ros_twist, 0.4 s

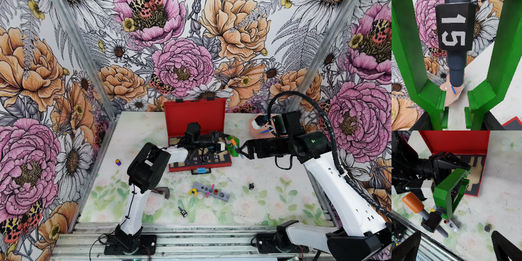R 268 -169 295, 45 44 -78, 34 -89 -31, 92. L 385 -111 185, 2 -100 -5, -65 3 -76, 52. Camera -137 54 881, 65 -1 -76, -1 -100 1

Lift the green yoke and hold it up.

right_twist: {linear: {x: 0.070, y: 0.039, z: -0.067}, angular: {x: 1.22, y: 0.69, z: -0.21}}
right_gripper: {position: 0.092}
left_twist: {linear: {x: 0.091, y: 0.129, z: -0.054}, angular: {x: -0.14, y: -0.54, z: 0.16}}
left_gripper: {position: 0.011}
